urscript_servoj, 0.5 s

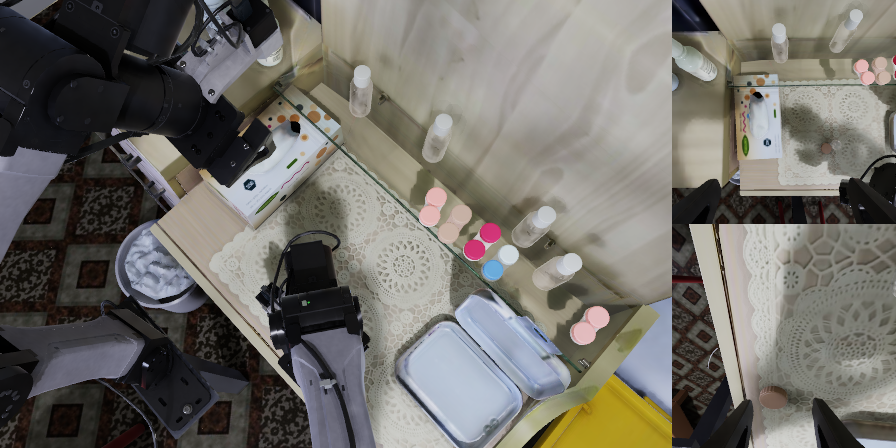R joints 56 111 81 -65 1 -35, 184 49 52, -5 -7 -100, 100 2 -5, 45. L joints 13 76 100 -83 7 12, 277 275 316, 51 -1 -86, -1 -100 0, 92. Camera 158 -1 798, 22 24 -95, 71 -70 -1
servoj([0.9825, 1.9296, 1.4132, -1.1289, 0.0133, -0.6157]) # right
rq_move(132) # right
servoj([0.2200, 1.3252, 1.7387, -1.4543, 0.1305, 0.2026]) # left
rq_move(0) # left

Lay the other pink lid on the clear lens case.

servoj([0.9496, 1.7603, 1.2263, -1.0360, 0.0155, -0.6554]) # right
